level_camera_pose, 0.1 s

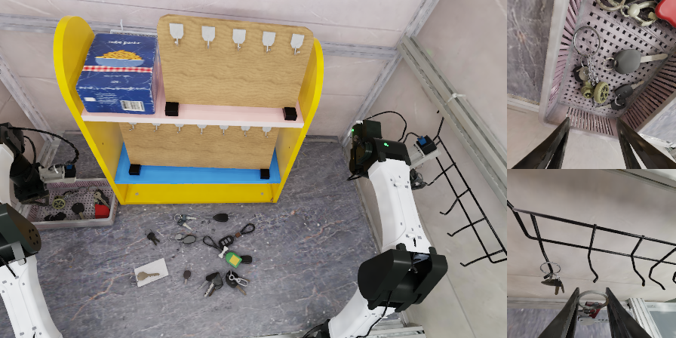R 493 525 383, 96 27 1, 7 -19 -98, 35. L -525 797 412, 1 100 -1, 48 -2 -88, 60. Camera 861, 11 81 58, 99 -14 0
R623631346596527501507481402035 L369699353501600499548498412060

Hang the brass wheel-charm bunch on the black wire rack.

R624631345597525500505478403025 L369699353501600499548499412061
